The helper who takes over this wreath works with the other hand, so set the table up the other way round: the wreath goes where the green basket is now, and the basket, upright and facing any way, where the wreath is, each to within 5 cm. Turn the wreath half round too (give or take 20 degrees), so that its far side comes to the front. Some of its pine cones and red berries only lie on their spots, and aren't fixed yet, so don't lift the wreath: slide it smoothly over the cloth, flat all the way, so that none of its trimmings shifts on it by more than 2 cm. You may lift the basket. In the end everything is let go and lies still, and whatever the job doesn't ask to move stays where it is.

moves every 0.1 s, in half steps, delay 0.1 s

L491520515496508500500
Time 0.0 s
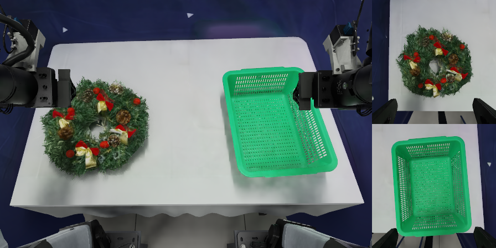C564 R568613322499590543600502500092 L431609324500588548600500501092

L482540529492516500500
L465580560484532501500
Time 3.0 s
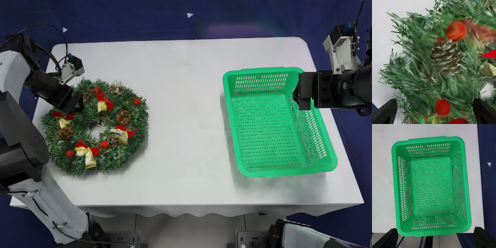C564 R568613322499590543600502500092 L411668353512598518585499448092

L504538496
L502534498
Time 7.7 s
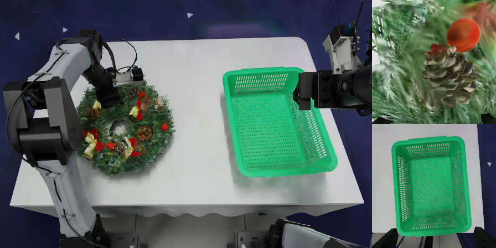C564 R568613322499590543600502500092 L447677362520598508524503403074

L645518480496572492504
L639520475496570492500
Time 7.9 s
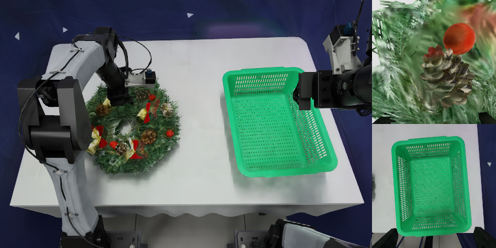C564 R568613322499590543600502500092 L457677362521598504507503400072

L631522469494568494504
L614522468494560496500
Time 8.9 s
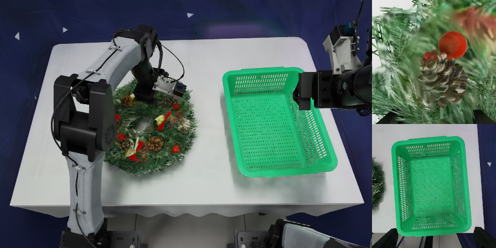C564 R568613322499590543600502500092 L478676360521598497466505406067

L529528476490512501500
L529528476490510501500
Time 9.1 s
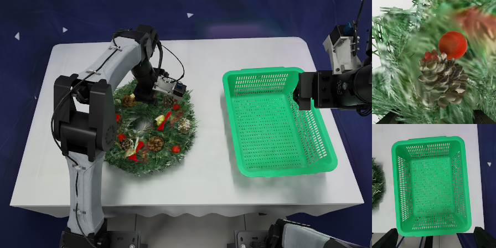C564 R568613322499590543600502500092 L478676360521598497465505406067

L529528476490510501500
L516510491496506500525
L502494504502500500525
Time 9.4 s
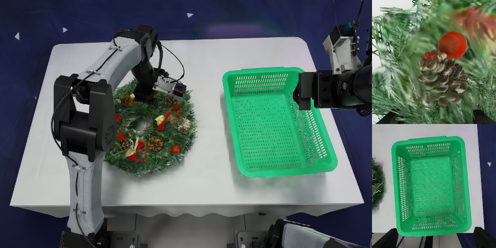C564 R568613322499590543600502500092 L478676360521598497465505406072

L502488508504500500514
L503474510506500498500
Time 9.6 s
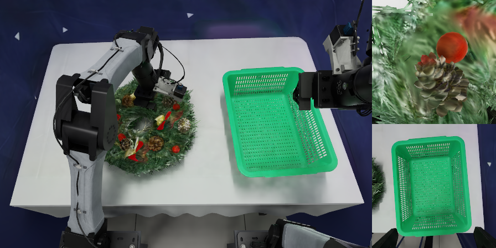C564 R568613322499590543600502500092 L478678360521598496465503406091

L507468512508500498500
L507462514508500498500
L507454518510500497500
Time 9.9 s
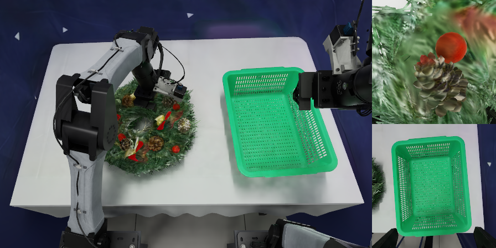C564 R568613322499590543600502500092 L478677359521598495465503406091

L509448520512500497500
L509438520512500497500
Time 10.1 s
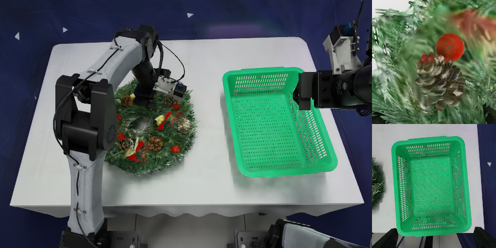C564 R568613322499590543600502500092 L478676360521598495465503406091

L507430516510500497500
L507400514510500497500
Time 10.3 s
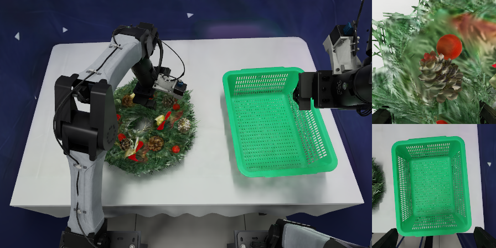C564 R568613322499590543600502500092 L478673360521598495465503406091

L507376510510500497500
L522358505514484495500
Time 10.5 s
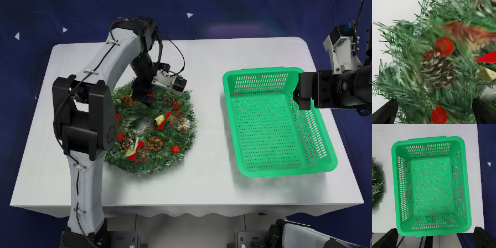C564 R568613322499590543600502500092 L478666359521598494465501406091

L538358494516466493500
L565400473500434498500
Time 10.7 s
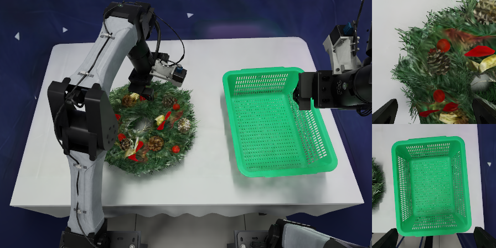C564 R568613322499590543600502500092 L478657359521598496468503405091

L592424455488410501500
L607438446488394499500
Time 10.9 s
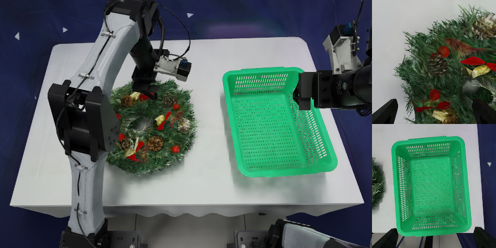C564 R568613322499590543600502500092 L482654357521598495482499402091

L603446446490382497500
L593446445492376494463
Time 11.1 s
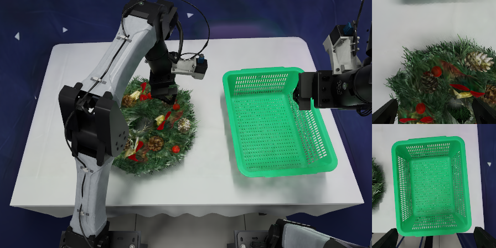C564 R568613322499590543600502500092 L492653352521598494506493400091

L589450445492372492463
L589454443493372488482
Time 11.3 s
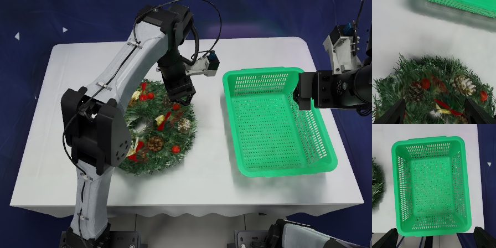C564 R568613322499590543600502500092 L500652348522597497533490406064

L589458441493372486500
L587464441493370486500
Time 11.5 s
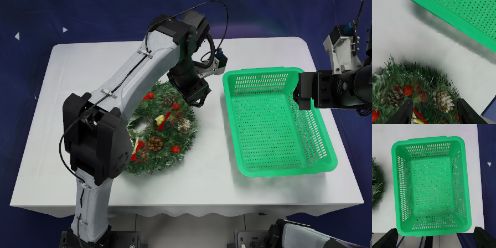C564 R568613322499590543600502500092 L508652343524597502558487420055

L585472445495370484500
L581488448499370484500
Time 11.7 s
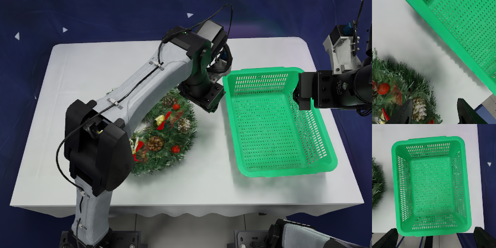C564 R568613322499590543600502500092 L517652338525597506578483440055

L575498450501372482500
L554492463503392486500
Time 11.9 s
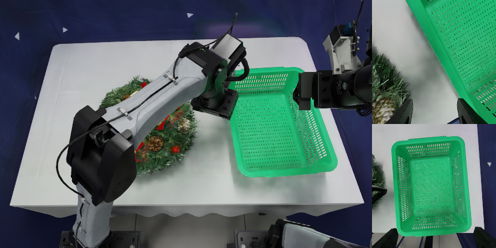C564 R568613322499590543600502500092 L525655333525596512591480465055

L535482476505412488500
L516468497511440489500
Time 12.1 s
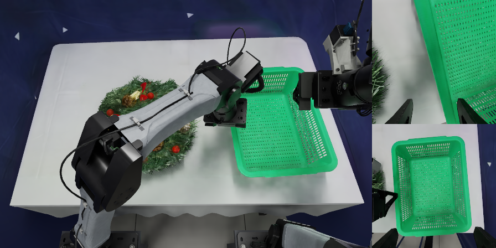C564 R568613322499590543600502500092 L530658329523596516597479488055

L502466506512462493500
L498462506512478495500
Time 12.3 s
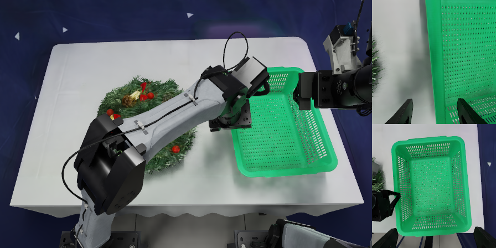C564 R568613322499590543600502500092 L531658329521596519597478502055

L500460504512488495500
L502460504514492495500
